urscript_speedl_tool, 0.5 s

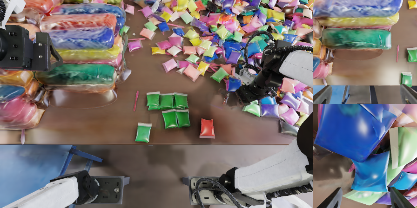R 371 513 267, 23 97 7, 91 -24 34, 67. L -263 243 221, -2 88 47, 100 2 0, 94. Camera 552, 0 90 43, 100 0 0

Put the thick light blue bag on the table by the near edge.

speedl(in_tool([0.001, 0.000, 0.012, 0.00, 0.00, 0.00]), a=5) # right
rq_move(70) # right
speedl(in_tool([0.000, 0.000, 0.000, 0.00, 0.00, 0.00]), a=5) # left
rq_move(0) # left
